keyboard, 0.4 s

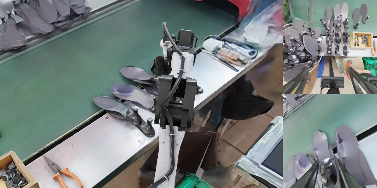R 75 788 949, -40 70 60, 92 29 27, 41. L -507 539 158, -33 87 36, 71 -2 70, 92. Camera 878, 1 69 72, 100 -1 0

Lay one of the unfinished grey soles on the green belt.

R> a1 x41
